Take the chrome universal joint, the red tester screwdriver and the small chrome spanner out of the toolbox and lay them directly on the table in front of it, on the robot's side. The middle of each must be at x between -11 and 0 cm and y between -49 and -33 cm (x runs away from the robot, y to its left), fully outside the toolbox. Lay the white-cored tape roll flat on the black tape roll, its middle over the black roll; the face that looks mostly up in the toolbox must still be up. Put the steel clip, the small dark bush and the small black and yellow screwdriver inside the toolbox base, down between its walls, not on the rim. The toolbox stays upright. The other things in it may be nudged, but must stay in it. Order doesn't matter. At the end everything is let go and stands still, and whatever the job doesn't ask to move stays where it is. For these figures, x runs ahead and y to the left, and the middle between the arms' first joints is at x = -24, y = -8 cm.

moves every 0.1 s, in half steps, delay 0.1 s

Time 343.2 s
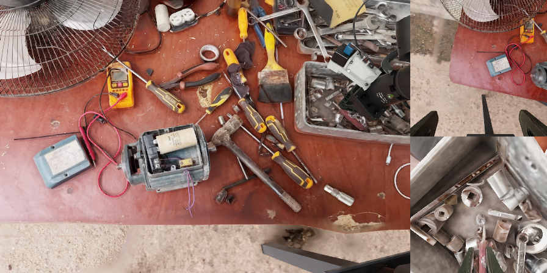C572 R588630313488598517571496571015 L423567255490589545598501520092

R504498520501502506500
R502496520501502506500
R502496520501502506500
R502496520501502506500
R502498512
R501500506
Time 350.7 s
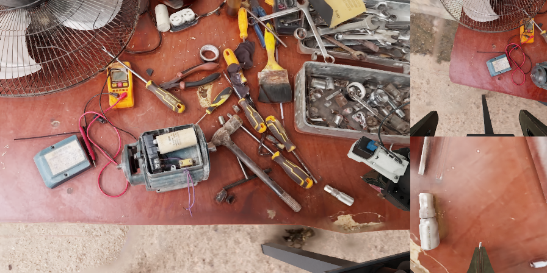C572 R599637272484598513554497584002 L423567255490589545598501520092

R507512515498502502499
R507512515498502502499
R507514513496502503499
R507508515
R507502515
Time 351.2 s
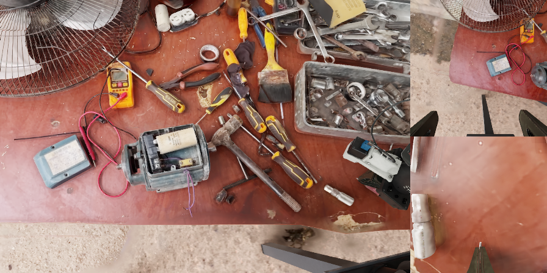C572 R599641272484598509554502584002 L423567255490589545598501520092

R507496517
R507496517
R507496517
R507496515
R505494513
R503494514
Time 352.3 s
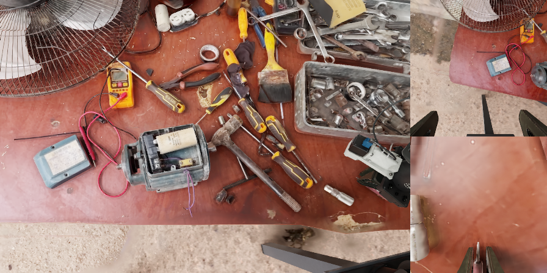C572 R599641274482598510555501584016 L423567255490589545598501520092

hold
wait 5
R502480500508500498500
R502460502516500497500
R503438504524500495500
R501428504526500495500
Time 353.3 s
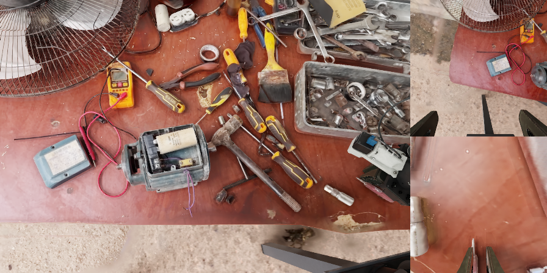C572 R600635275484597517555494583016 L423567255490589545598501520092

R507418513515504495500
R511408524505508495500
R524426550499512494500
R533452565497514493500
R533480557493514493500
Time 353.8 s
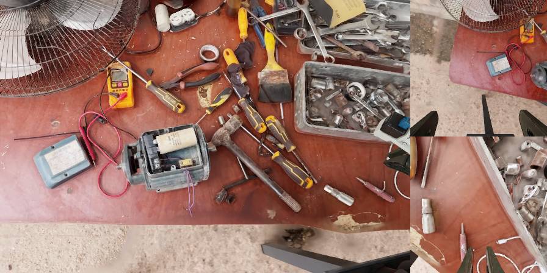C572 R601619283486596524557488581016 L423567255490589545598501520092

R535494556490514492512
R540498561492514491512
R546504569490516492506
R537504544493512493500
R537504544493512493500
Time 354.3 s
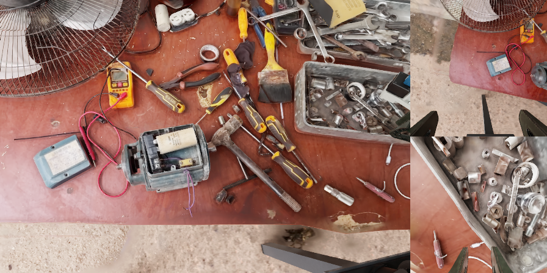C572 R607618298490597520562490578027 L423567255490589545598501520092

R540504551493512493500
R545506565493514493500
R536508540493512493500
R526526519493510495500
R522538508491510496500
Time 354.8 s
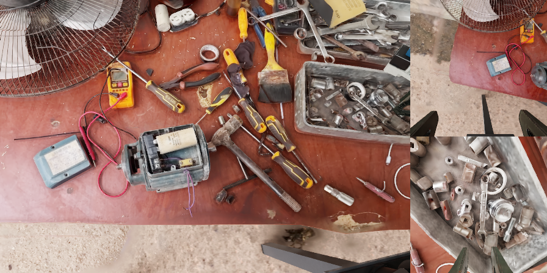C572 R611619309493598519565491575027 L423567255490589545598501520092

R522546506489510496500
R521542504491508496500
R519526502495508495500
R516522499495506495500
R515524495491506498500
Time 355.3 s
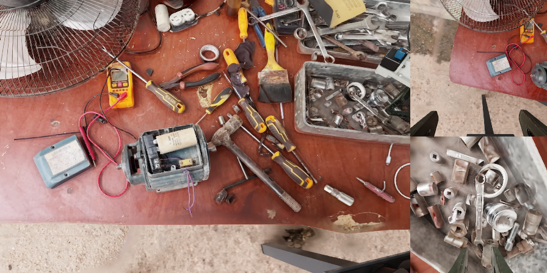C572 R613625311494599515567493574027 L423567255490589545598501520092

R513528493491504498500
R513526495491504498500
R513524495493504497500
R513524495493504497500
R513520495493504497500
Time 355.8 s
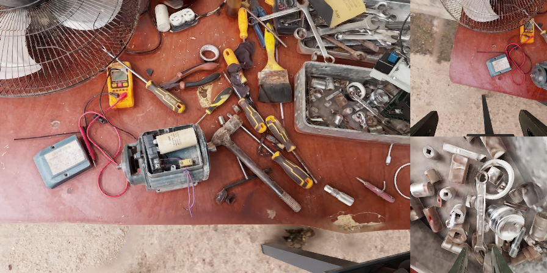C572 R613630311493599512567496574027 L423567255490589545598501520092

R513514493493504497500
R513510495495504497500
R513506495
R513506495
R513506495
R511504496
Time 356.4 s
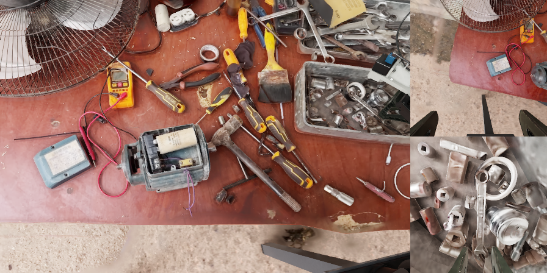C572 R613631310493599510567497574027 L423567255490589545598501520092

R507504497
R504500497
hold
hold
hold
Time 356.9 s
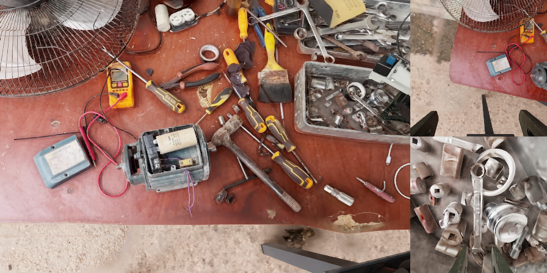C572 R614631310495599510568497573027 L423567255490589545598501520092

R498504498500500500492
R494506501500498500492
R494508499500498500495
R494508499
R494508499
R494510499
R493510497
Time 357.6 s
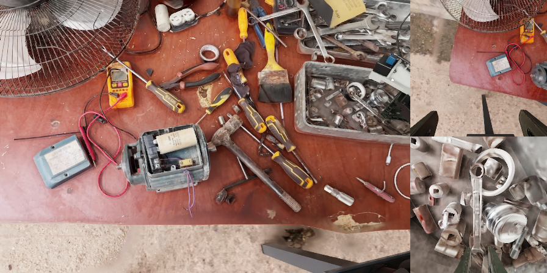C572 R614631310495599510568496573019 L423567255490589545598501520092

R493512497
R493512495496498501500
R493514495
R493516495
R493518497496498501500
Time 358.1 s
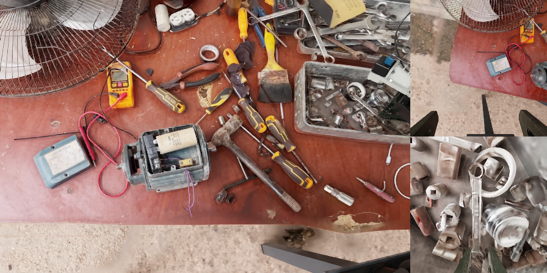C572 R614633310495599509568497573019 L423567255490589545598501520092

R493516497
R493520497
R493520497496498501500
R493518497
R493516495
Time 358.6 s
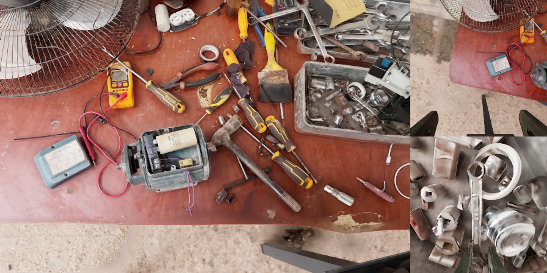C572 R614636310494600506568499573019 L423567255490589545598501520092

R493508497
R494504499
R494504499
R494504499500498500492
R494504499500498500492
R495504497500498500489
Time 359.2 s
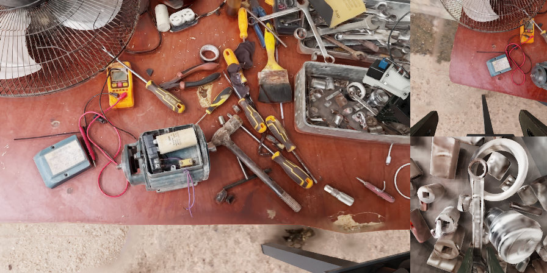C572 R614636310494600506568499573012 L423567255490589545598501520092

R497504496500500500491
R497504494498500500493
R497504493498500500495
R497504493498500500495
R497504493
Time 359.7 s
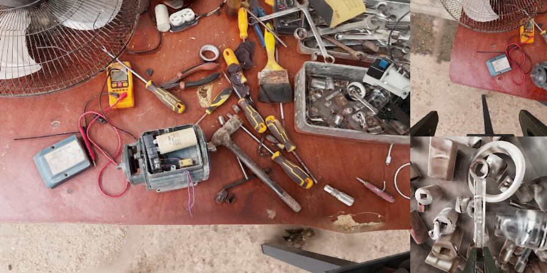C572 R615636311494600507569499573009 L423567255490589545598501520092

R497504493
R497504493
R497504494
R497504494
R497504494
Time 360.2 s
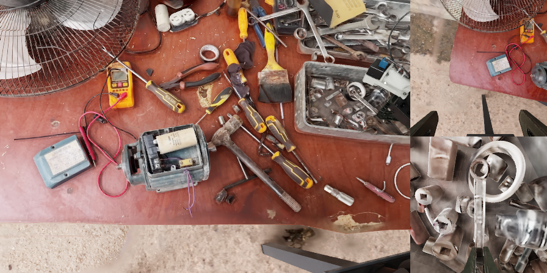C572 R614636311494600507569499573009 L423567255490589545598501520092

R497504494
R497502494
R499502494
R499502496
hold
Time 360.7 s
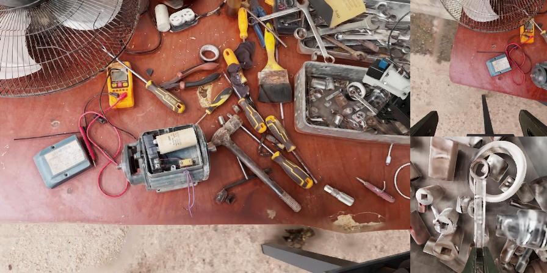C572 R614636310494600507569499573009 L423567255490589545598501520092

hold
R500480500504498499492
R500458500510498498492
R500434502518500497492
R504410511526500495492
R503384516527498495492
R502372510526496495492
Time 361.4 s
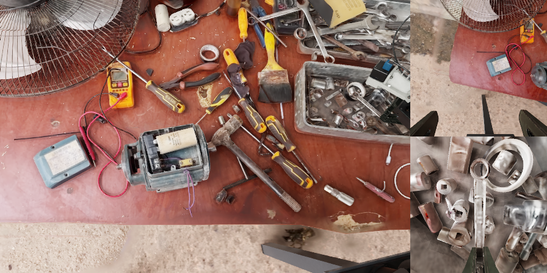C572 R613630306495599509568497573009 L423567255490589545598501520092

R494394489524494495492
R488410480526492497492
R481430457522492498492
R476454441514492499492
R476466437512492500492
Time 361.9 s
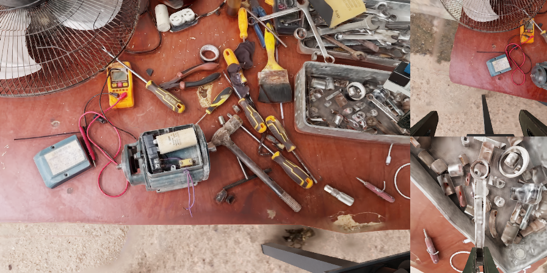C572 R610619296496599514566493575009 L423567255490589545598501520092

R474468438514492499492
R481468457514494499492
R481472457514494499492
R480480451512494500492
R474484440512492500492
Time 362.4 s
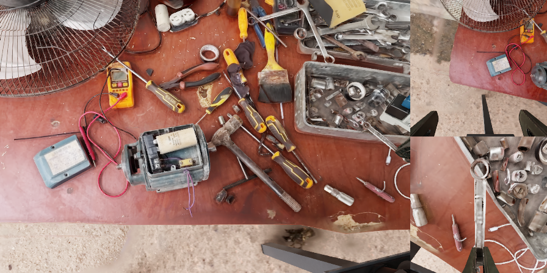C572 R605618282495599514563492577009 L423567255490589545598501520092

R482480461514494499492
R486500470512496500492
R486522472512496500492
R487530474512496500492
R491536483512498500492
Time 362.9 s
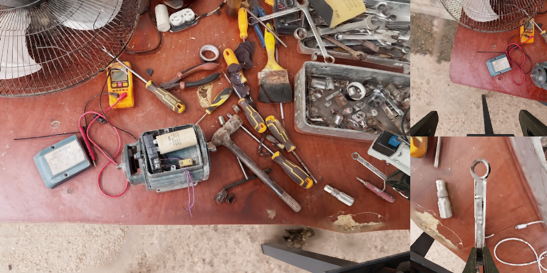C572 R600625267494599514558492581009 L423567255490589545598501520092

R493536495514498499492
R495536497512498500492
R499514506512500500492
R501508514504502501492
R500506522502502502492
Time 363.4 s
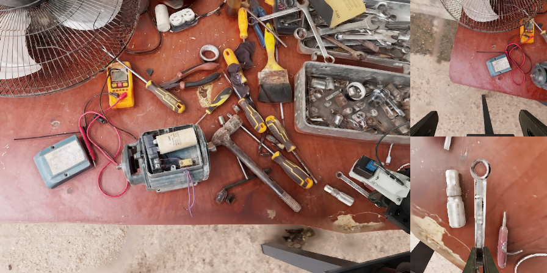C572 R599635263494599514557492582009 L423567255490589545598501520092

R500512520498500500492
R500506518500500502492
R500502520500502502492
R502500522502502502492
R501500524500502502492
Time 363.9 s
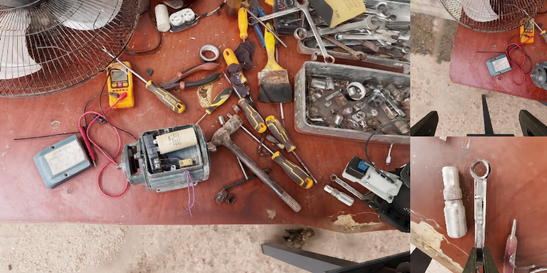C572 R599640262494600506556499583009 L423567255490589545598501520092

R501500524502502502492
R501500526502502502492
R501498528504502501492
R501492526506502501492
R501490526506502501492
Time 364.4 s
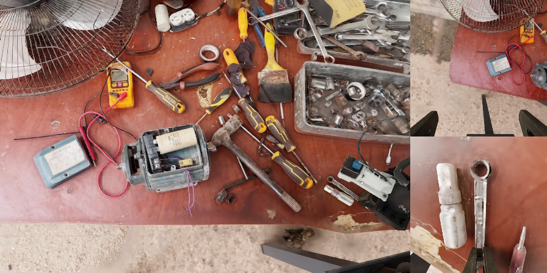C572 R599642261493600502556502583009 L423567255490589545598501520092

R501490528508502500492
R501490528508502500493
R501488528508502500493
R501490528508502500492
R501490528508502500492
R501490528508502500493
R501488528508502500514
R501488528508502500513
R501490528508502500510
R506490529510502500500
R506490529510502500500
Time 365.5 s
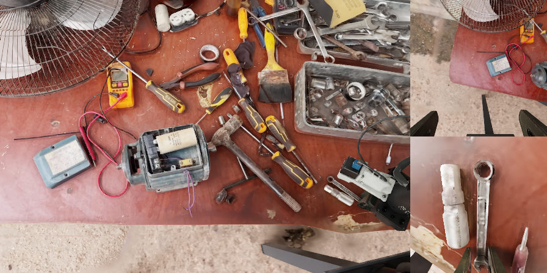C572 R598642261493600501556503583020 L423567255490589545598501520092

R506490529508502500500
R504490530508502500500
R504490530510502500500
R504490530510502500500
R504490530510502500500
R504490530508502500500
R504490530508502500500
R504490530510502500500
R504490532510502500500
R506490529510502500500
R506490529508502500500
R504490530508502500500
R504490530510502500500
R504490532510502500500
R501474516514502499500
R500460502520500500500
R497434505526508499500
R493418518528516499500
R481414528521530502500
R471408540517544503500
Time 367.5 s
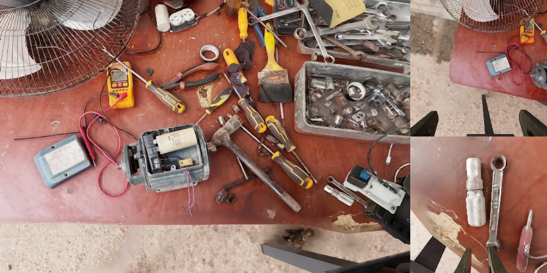C572 R597635256494600505559499581020 L423567255490589545598501520092

R452422546513554504500
R435440545513560506500
R424456537509566506510
R419464534507570507510
R415464535508572509505
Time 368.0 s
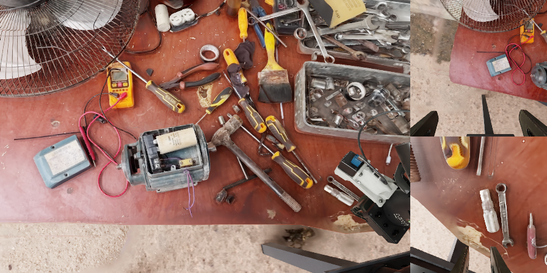C572 R584629257497600504576500565029 L423567255490589545598501520092

R410464540508574511500
R404464543511574512500
R402464541511572512500
R399464538509570515500
R395464539509570515500
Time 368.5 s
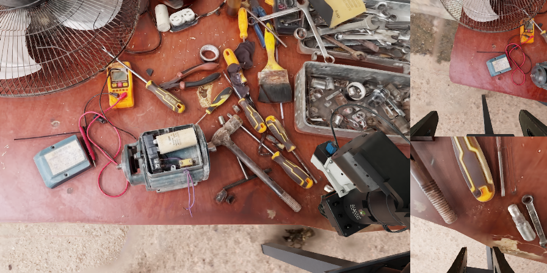C572 R568629258500600502594500534029 L423567255490589545598501520092

R393466537509568517500
R391466537509566517500
R391466535507566517500
R388466534507566517500
R386468532505564517500
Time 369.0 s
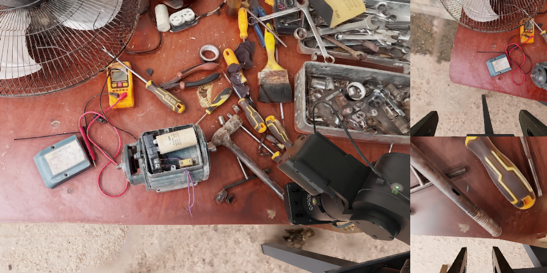C572 R552629259500600501600500500029 L423567255490589545598501520092

R384468531505564517500
R384468531503562518500
R389468528504560520500
R413468525503546518500
R429482522503542518500
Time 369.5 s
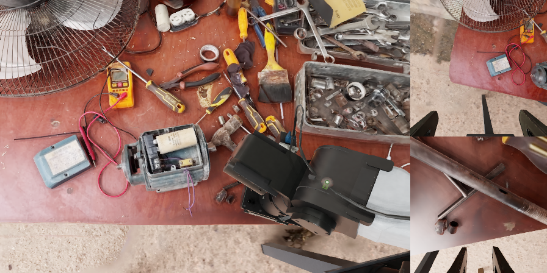C572 R536629261499600501595501468029 L423567255490589545598501520092

R435492523503538516500
R439498520501534516500
R445492521503528516500
R451488522503520514500
R457486521502512512500
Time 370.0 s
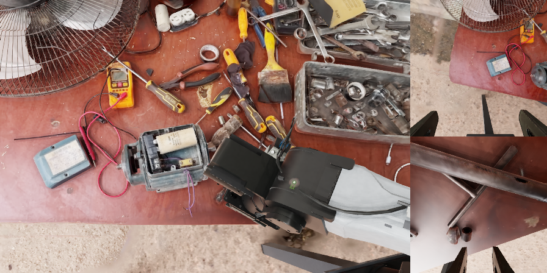C572 R532634261499600500588501453029 L423567255490589545598501520092

R459488520504506511500
R459488520504504511500
R459488522504504511500
R461492522504504509500
R461486522504502511500
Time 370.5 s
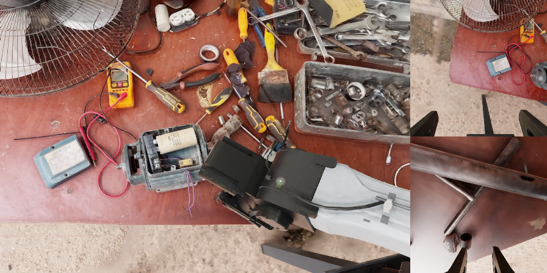C572 R532637260501600499587498450029 L423567255490589545598501520092

R461480522505502513500
R460474524505502513500
R459474522505502513500
R462474524505502513500
R463474521505502513500
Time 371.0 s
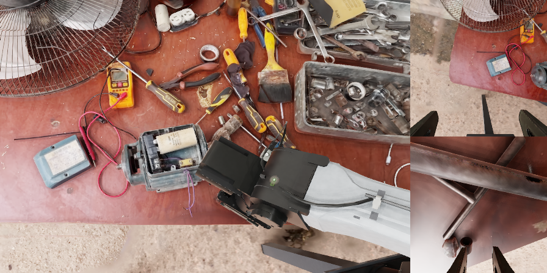C572 R530638261501600498586498450029 L423567255490589545598501520092

R471478518504502511500
R482488512503502507500
R491494508
R495496505
R496496503
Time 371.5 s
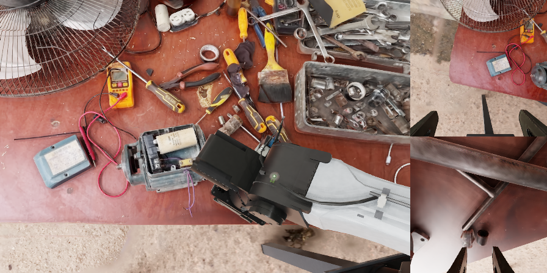C572 R527636263497600500586503450029 L423567255490589545598501520092

R498498502
hold
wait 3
R500498500507486503500
R502498500513470506500
R507498497518458507500
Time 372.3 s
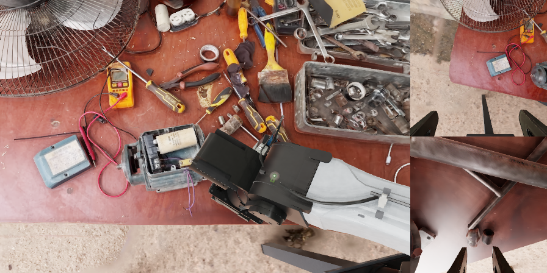C572 R524635264492600503587508452029 L423567255490589545598501520092

R519498492521450504500
R519494492525446503500
R519496492527444501500
R519498494527444501500
R520498496527444501500
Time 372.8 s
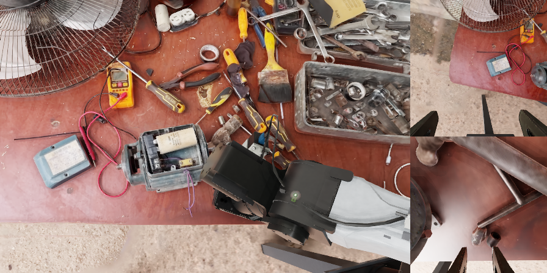C572 R523635264482598512596520481029 L423567255490589545598501520092

R519500494527444501500
R519500494527444501500
R519502492530444498500
R521502492531446494500
R521502492533446492500
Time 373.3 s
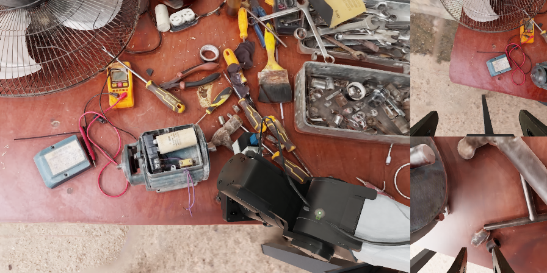C572 R523634263471594519595527515029 L423567255490589545598501520092

R519504492535448491500
R519504494535448491500
R519506494537448491500
R520506496537450491500
R519508494537450489500
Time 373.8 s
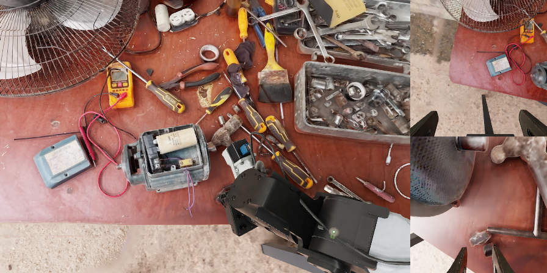C572 R523634263462588528585522547029 L423567255490589545598501520092

R519508494537450489500
R519508492537450489500
R521508492537450489500
R519510492537448489500
R519510492526462489500
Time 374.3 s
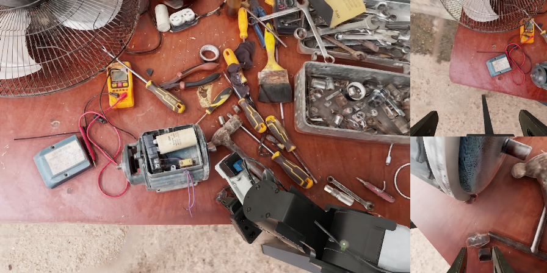C572 R522634262454582533568509573029 L423567255490589545598501520092

R519508492516476489500
R517506493509486492500
R515504493507492497500
R515504493506494497500
R515506493504496497500
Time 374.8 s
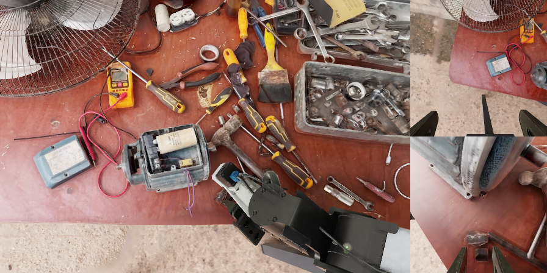C572 R523635262453581534561502580029 L423567255490589545598501520092

R509504496
R506502497
hold
hold
hold
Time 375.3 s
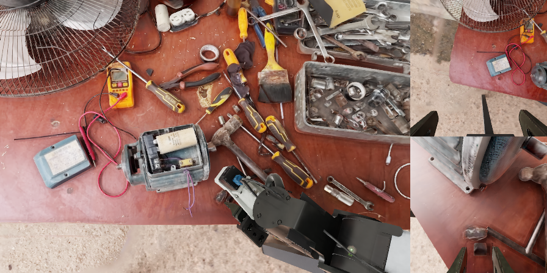C572 R525635261453581534559501580029 L423567255490589545598501520092

hold
hold
R500510500500500498500
R502516498497500496500
R502522498
R503524495497500494500
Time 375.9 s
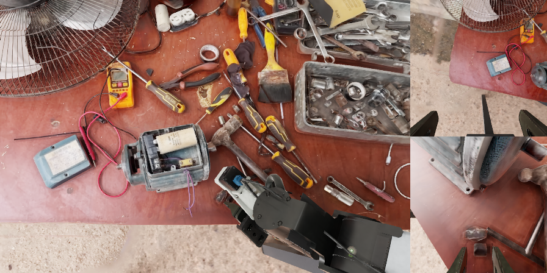C572 R524635261452581535560501580029 L423567255490589545598501520092

R505528495497500493500
R506532497496500491500
R504534499496502491500
R504530499497502493500
R502520500497502494500
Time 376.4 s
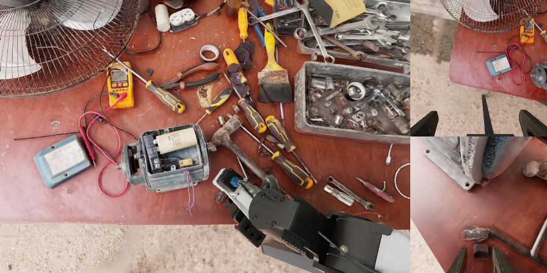C572 R525639261455583534559499581029 L423567255490589545598501520092

R502514500
R504514497
R502514498
R502514498497500496494
R502512500497500496494
R500506500498502498488
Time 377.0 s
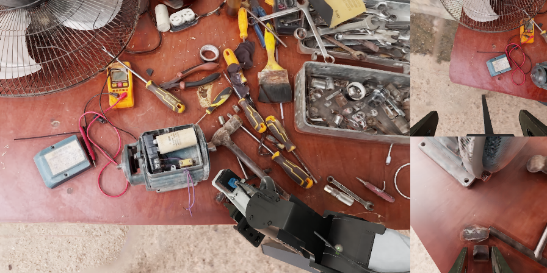C572 R525641261456584533559499581024 L423567255490589545598501520092

R498502500498502500488
R498500502498502500489
R500502502498500500492
R498500500500500500492
R498500500500500500495
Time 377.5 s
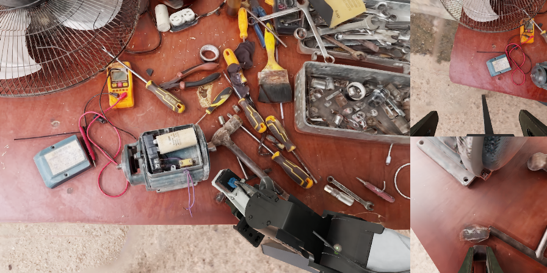C572 R525641260456584533560499580014 L423567255490589545598501520092

R498500500500500500504
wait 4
R500478500501500504500
R500456500504500509500
R503428504504500511500
R500400510507500515500
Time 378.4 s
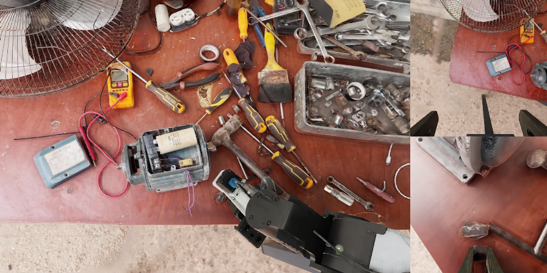C572 R527639260458584533560499580014 L423567255490589545598501520092

R502378522504498511500
R503362536504498509500
R516380550503496507500
R527408554503494507500
R541434555503492504500
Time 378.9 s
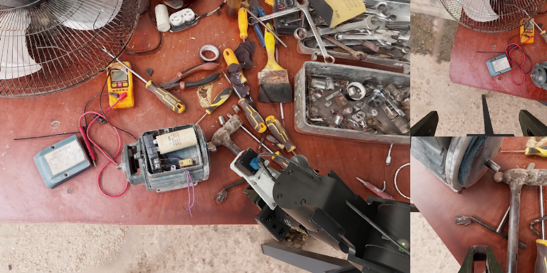C572 R532622265461586533563498578014 L423567255490589545598501520092

R545452554502488502500
R544456557503486504500
R546462556505486505500
R532466541505484505500
R532470541505484503500
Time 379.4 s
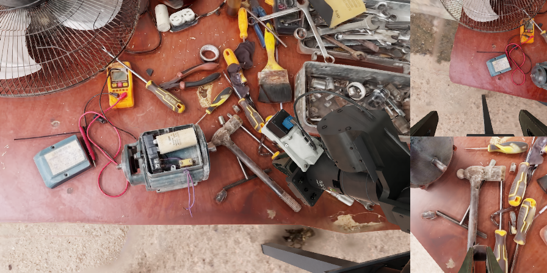C572 R546619279466589531564498577014 L423567255490589545598501520092

R538472548502484502500
R546474558502488502500
R535478544504486501500
R533478545504486501500
R540478549502486502500
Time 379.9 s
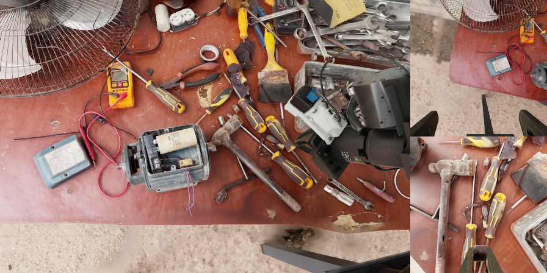C572 R556618288468590528562498578014 L423567255490589545598501520092

R550478560504488499500
R538478548504486501500
R535478546506486501500
R540480551504486499500
R550480560504488499500
